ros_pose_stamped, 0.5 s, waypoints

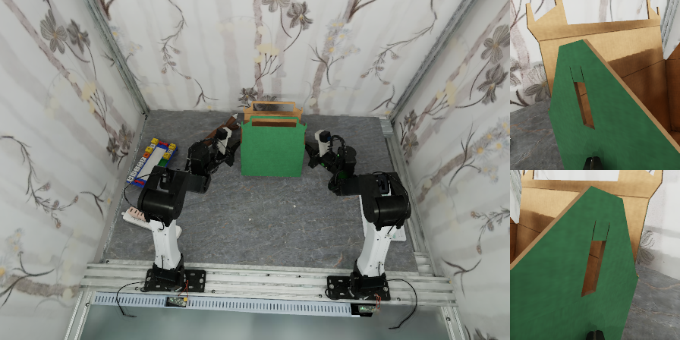R 494 -138 127, 72 69 -9, 69 -72 -7, 0. L 484 120 138, 72 -68 -7, -68 -73 5, 0. Camera -122 33 974, 50 2 -86, 4 -100 0
right_pose: {position: {x: 0.4941, y: -0.1378, z: 0.1270}, orientation: {x: -0.695, y: -0.254, z: -0.615, w: 0.272}}
right_gripper: {position: 0.0000}
left_pose: {position: {x: 0.4844, y: 0.1195, z: 0.1377}, orientation: {x: 0.688, y: -0.252, z: 0.625, w: 0.268}}
left_gripper: {position: 0.0000}

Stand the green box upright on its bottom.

right_pose: {position: {x: 0.4852, y: -0.1175, z: 0.1329}, orientation: {x: -0.651, y: -0.291, z: -0.637, w: 0.292}}
left_pose: {position: {x: 0.4801, y: 0.0940, z: 0.1365}, orientation: {x: 0.656, y: -0.287, z: 0.640, w: 0.280}}
